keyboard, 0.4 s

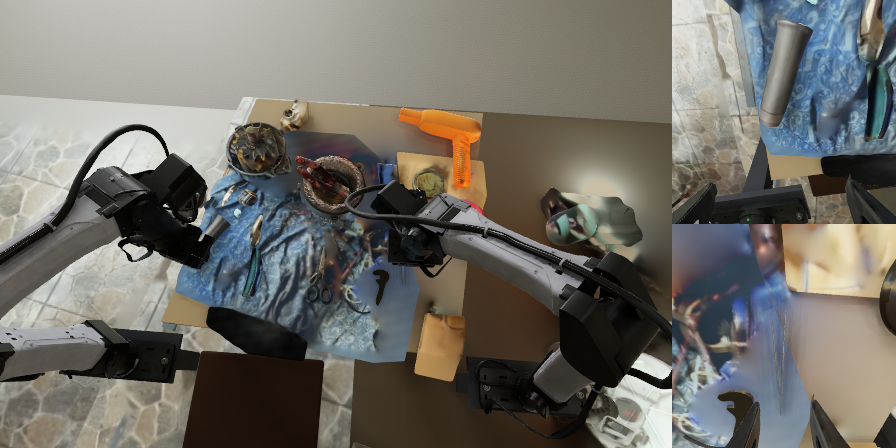R 148 804 232, 2 100 9, 100 -2 -6, 33. L -292 740 227, -3 100 2, 94 4 -34, 91. Camera 858, 0 94 35, 100 0 0

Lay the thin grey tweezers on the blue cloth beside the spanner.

R> f1 x1 L> a32 r5 w5 k1 e1 j1
